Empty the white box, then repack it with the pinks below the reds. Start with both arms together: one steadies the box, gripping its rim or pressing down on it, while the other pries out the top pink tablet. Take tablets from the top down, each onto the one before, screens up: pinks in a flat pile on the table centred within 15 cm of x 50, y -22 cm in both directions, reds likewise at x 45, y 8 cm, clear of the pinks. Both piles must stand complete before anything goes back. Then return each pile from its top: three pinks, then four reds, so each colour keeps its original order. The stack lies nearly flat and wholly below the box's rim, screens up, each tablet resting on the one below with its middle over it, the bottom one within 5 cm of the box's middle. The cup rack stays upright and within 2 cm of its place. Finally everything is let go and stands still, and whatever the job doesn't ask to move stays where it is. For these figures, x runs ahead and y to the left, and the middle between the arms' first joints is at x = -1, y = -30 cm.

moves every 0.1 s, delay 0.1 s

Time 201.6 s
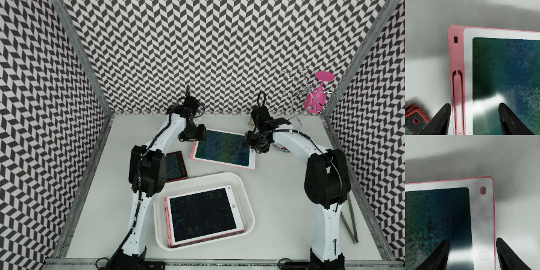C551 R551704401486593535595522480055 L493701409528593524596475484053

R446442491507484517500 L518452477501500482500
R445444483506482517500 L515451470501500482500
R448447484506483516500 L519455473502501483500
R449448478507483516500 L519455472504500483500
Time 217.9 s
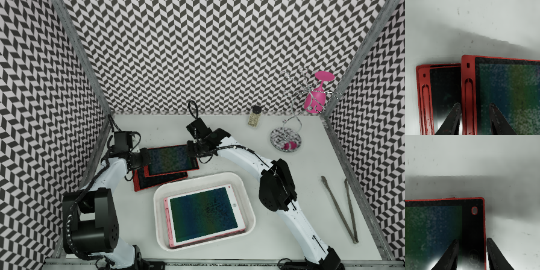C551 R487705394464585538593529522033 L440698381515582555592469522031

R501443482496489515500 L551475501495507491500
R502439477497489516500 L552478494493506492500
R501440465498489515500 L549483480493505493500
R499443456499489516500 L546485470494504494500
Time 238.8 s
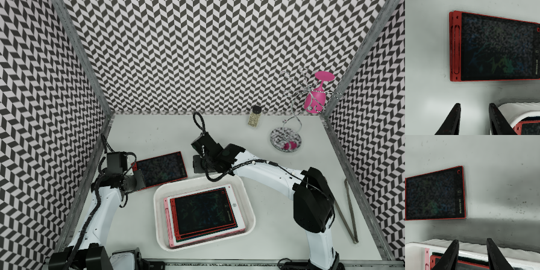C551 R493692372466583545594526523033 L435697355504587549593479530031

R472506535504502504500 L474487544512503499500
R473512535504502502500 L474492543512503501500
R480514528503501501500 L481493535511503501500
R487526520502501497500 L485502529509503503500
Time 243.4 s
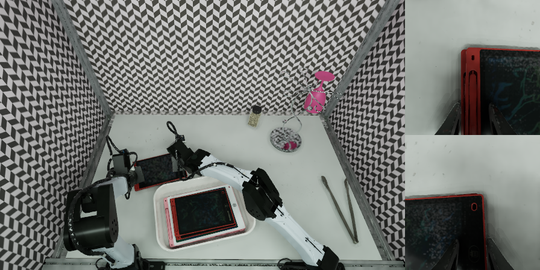C551 R472717390472578555595514528033 L425717374492581558595489529031

R473512470492491506500 L531503501499507488500
R470508467491489509500 L532501501500509485500
R466503465491487512500 L535499501501511482500
R468493466489487514500 L534492501501510480500
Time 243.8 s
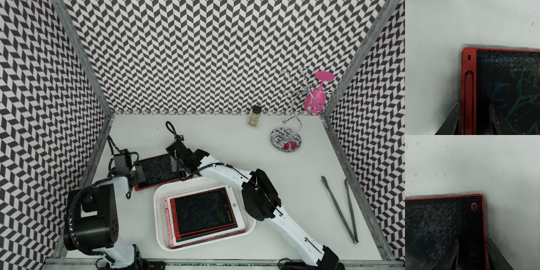C551 R471718390472578556595514528033 L426717374491581558595489530031

R469483467488487516500 L533485501501510477500
R474470470485487517500 L534476502500510476500
R479457472484487519500 L535467503499510476500
R487448477483488519500 L541459509500510477500
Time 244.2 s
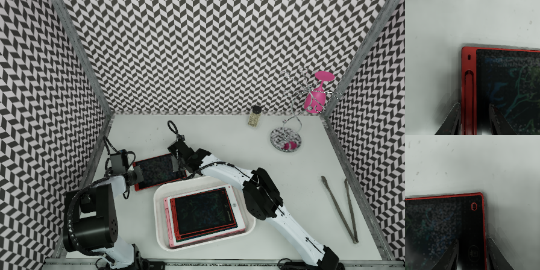C551 R472718390468579552594518530033 L426717373498583556594482530031

R493439482484489520500 L546453514500510479500
R499432488486490519500 L553452516500510481500
R505427493489491519500 L559453516498510483500
R510423496492491518500 L564453514497509484500
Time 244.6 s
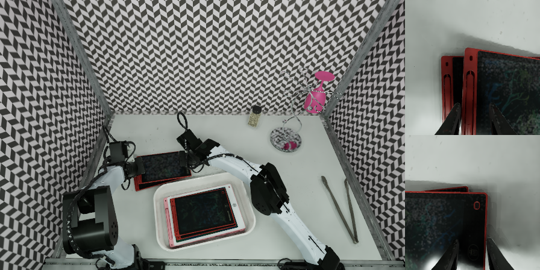C551 R479714390465585539593526527033 L432707377508584554593474527031

R512421496494491517500 L566453514497509485500
R512423490496490516500 L564458507496508487500
R509427484497490515500 L561464501494507488500
R505436469497489514500 L554475485493505490500
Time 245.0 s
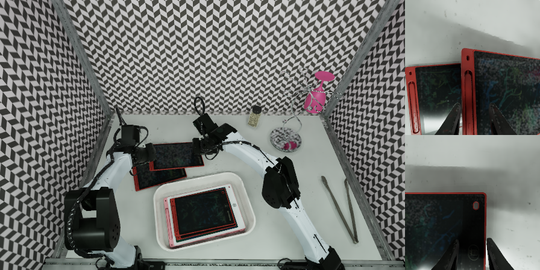C551 R493703396464587534593529522033 L447693384516583554593469521031

R501445457498489514500 L549481474493504491500
R494455446498489514500 L542488461494504491500
R488459444500490516500 L536486455498503492500
R479461453503490517500 L529486459500502492500
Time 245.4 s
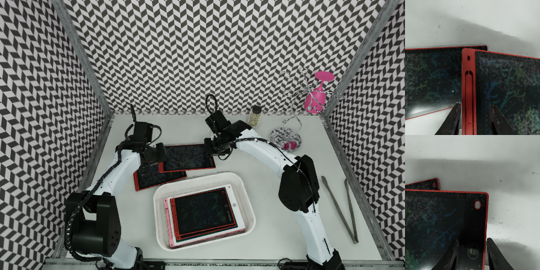C551 R505697386467590529594527521033 L457690377519586547593469520031

R478463455504492517500 L527488461500502493500
R480465456504493517500 L527489463500502493500
R481466458503494516500 L528490465500503492500
R482465458504495516500 L529489463501502492500
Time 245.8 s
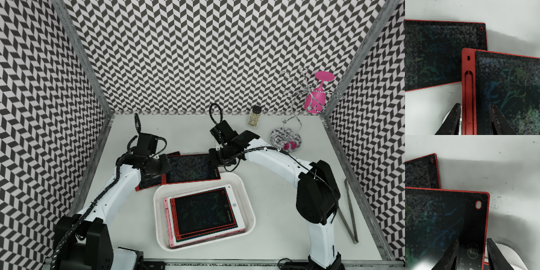C551 R509696373467591527593527523033 L461690364518587546593470520031

R483465458505496516500 L529488463502502491500
R483468460504496516500 L529489466501502491500
R483468460504496516500 L529489465501502491500
R483469460504496516500 L530489465501501491500
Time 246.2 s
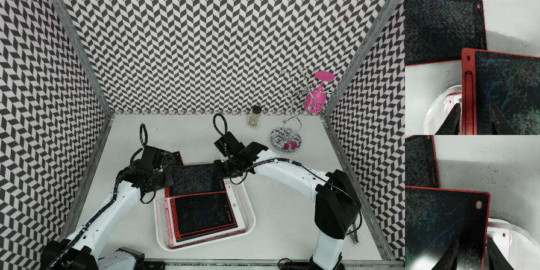C551 R514695361468591527594526523033 L466690352518587545594471519031

R483471462504496516500 L529490466501502490500
R483473460504496516500 L529491465500501490500
R482476460504497516500 L530492466501500490500
R481478466503497516500 L528493472500500490500
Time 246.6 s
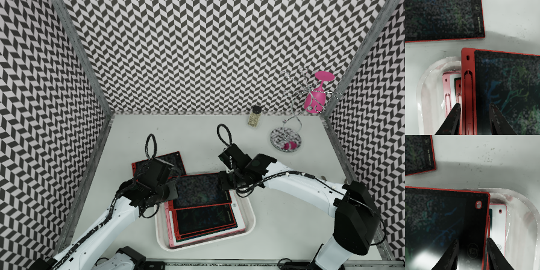C551 R518695349471591528594523523033 L470690340518588544594472518031

R477488471503497515500 L527502478501499490500
R475498476503498515500 L527510484501497490500
R474496482503497515500 L525507490502498490500
R472498490503498515500 L524505501504497490500
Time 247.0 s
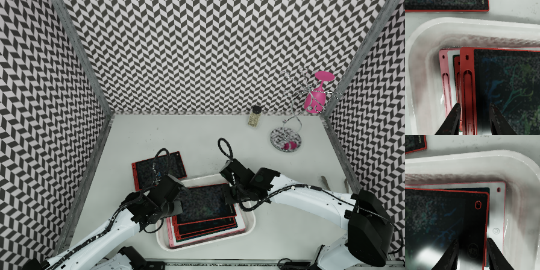C551 R521700339474592528595520524033 L473696329515590540596476517031

R470496499505499516500 L523501511506496489500
R471500499505498515500 L524504513506498490500
R471501497503498514500 L524503512506499489500
R470500499502498514500 L524499513507499489500
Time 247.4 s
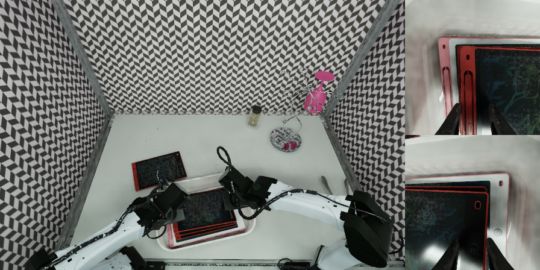C551 R521705338474592530595519524033 L473703327512592538596480520031

R471499499502498514500 L525495514507499488500
R471497499502498514500 L526493514507499488500
R472496498502497513500 L526492514507500488500
R472496497501497513500 L526491514507500488500
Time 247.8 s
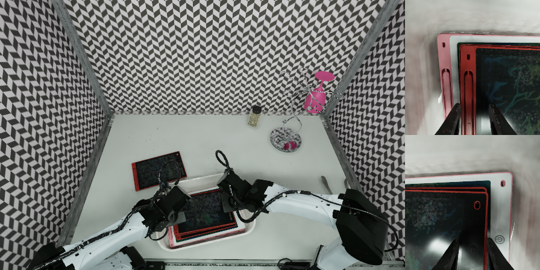C551 R521709339476592532596517524033 L473708327509592538596482521031

R472494496500497514500 L526489514507500487500
R472494495500497514500 L526489513507500487500
R472495495500497513500 L526489513507500487500
R472494495500497513500 L526488513506500487500
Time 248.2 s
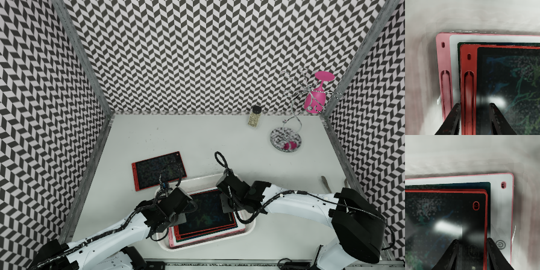C551 R520711339476591533596516524033 L473710327508592539596483521031

R472493495499496513500 L526487513506500487500
R472493494499496514500 L526487512506500487500
R472493494498496514500 L526486512506501486500
R472493494498496514500 L526486512506501486500
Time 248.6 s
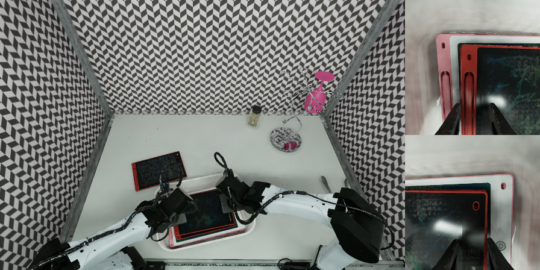C551 R520711339477591534596515524033 L473710328507592539596483521031

R472493494498496514500 L526486512506501486500
R472493494498496514500 L527486512506501486500
R472493494498496514500 L526486512506501486500
R476494494498497513500 L523488511505500488500
R480495495498497511500 L519489509505500489500
R490497496498498509500 L509492506503500492500
R500499498498500506500 L500495502502499495500
R509495499498501503500 L492491499501498498500
R517489499498502500500 L484489495499498502500
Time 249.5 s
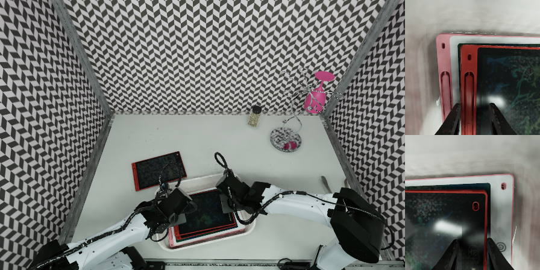C551 R520711339476591534596516524033 L473710328509591540596481521031

R519475499 L481477494498499503500
R519461498499501499500 L480466493497499505500
R506450504 L481456500499499503500
R495446510501500502500 L479454505500500502500
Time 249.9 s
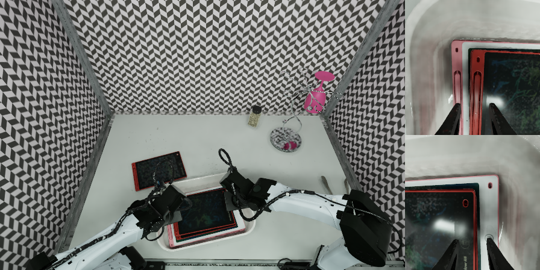C551 R524705340478592534596515522033 L469703328508591541596481523031

R487460518501500503500 L471468511500499502500
R484478521501500502500 L467480516500501502500
R486494519500500501500 L472489514500502502500
R482500521500500501500 L476491518502504501500
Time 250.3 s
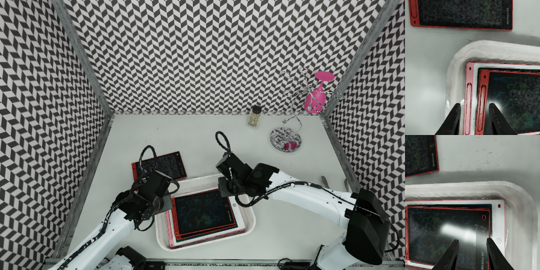C551 R517692347473589538595519523033 L460694334504590544594482529031

R477497525502501504500 L479490523505505500500
R471493531504501506500 L477490530507504499500
R469493533504501507500 L476489534508504498506
R468492535505501507500 L477490535509505498506
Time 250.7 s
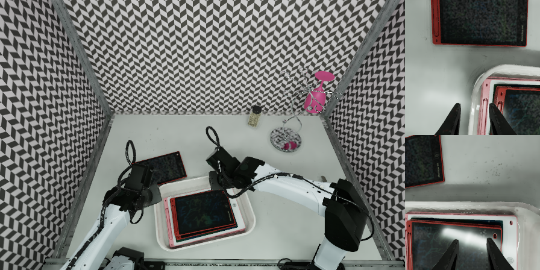C551 R509694354473588538595519523033 L450695340502589545594483531032

R468490536506501508500 L478489536510505498500
R468491535506501508506 L479486538511505498500
R468491535506501508506 L478485540512504498500
R467490536506501507500 L477484541512504498500
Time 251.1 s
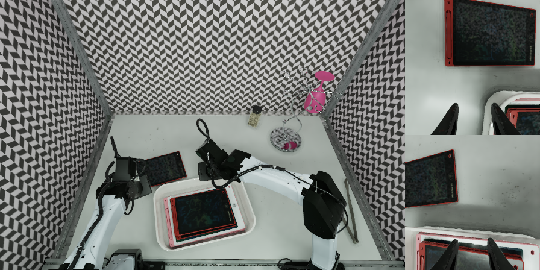C551 R498694364469585542594523524036 L441696349502588548593481531036

R468491537505502507500 L476483542513503498500
R469491537505502507500 L475482542513503499500
R471492536505502507500 L475482542513503499500
R473499535505502505500 L475487541512503500505
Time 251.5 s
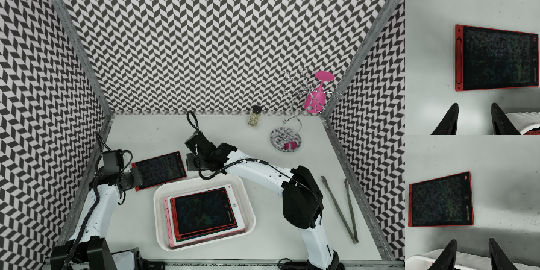C551 R486694375464581546593527525038 L431697359503585553593478531036

R473505534505502503500 L475493540511502500505
R481507526503502502500 L482494533509502500500
R489518519502501498500 L487503527508502502500
R496526512501501495500 L491508523507503503500
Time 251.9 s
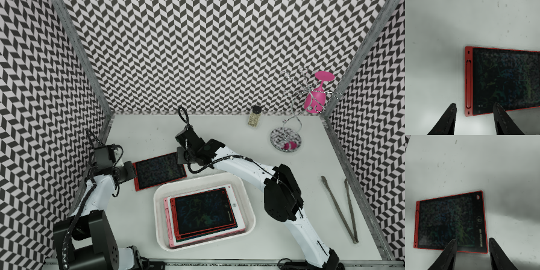C551 R477697384462577550592530525038 L424700367502583556592477530041

R496526511501500495500 L493511519505502503500
R499526508501500495500 L495517511502502503500
R501522506501500495500 L497517506501501503500
R502515504501500496500 L497514505501501503500
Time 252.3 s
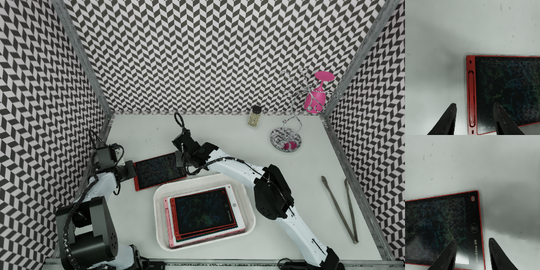C551 R476707387466580550594524525038 L422705372502582558594479528041

R500511504 L498512505501500503500
R499508503501500498500 L498509505501500503500
R498505503 L498506504
R498504503 L499505503
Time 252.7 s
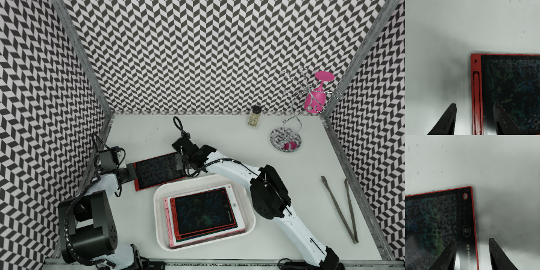C551 R476712387470581550595520525038 L421710372500582557594481528041

R498505501501500499500 L499505503
R498505502 L500507502500501502500
R498507502 L500507502
R498505501501500500500 L501505502
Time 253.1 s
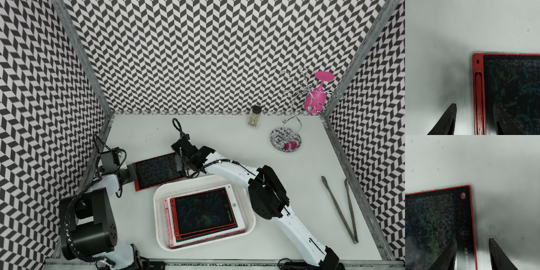C551 R476715387471582550595518525038 L421713372499582557594482528041

R498500502 L500502501
R498499502 L500500501
R498499501
R498499502
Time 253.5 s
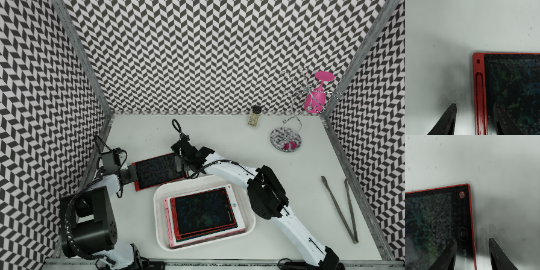C551 R476716388472582550595518525038 L421714372498582557595483527041

R498499501
R498499501
R498499502
R498499502
R498499502
R498498502
R498498502
R498498502
R498498501
R498498501
R498498501
R499498501
R499498501
R499498501
R499498501
